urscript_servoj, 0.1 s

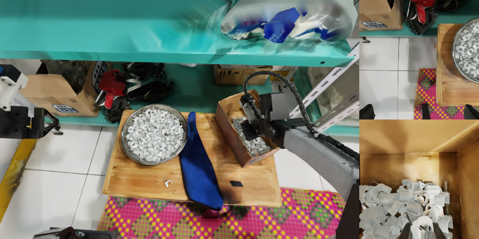R joints 9 103 63 -21 -2 -16, 417 -237 50, 47 12 -87, 41 -91 10, 24. L joints 12 78 97 -83 6 10, 280 349 294, 46 -1 -89, -1 -100 1, 93. Camera 97 -21 686, 46 5 -89, 6 -100 -3
servoj([0.1578, 1.7906, 1.1043, -0.3733, -0.0421, -0.2785]) # right
rq_move(190) # right
servoj([0.2077, 1.3560, 1.6962, -1.4455, 0.1088, 0.1813]) # left
rq_move(0) # left

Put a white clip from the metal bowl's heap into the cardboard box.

rq_move(216) # right
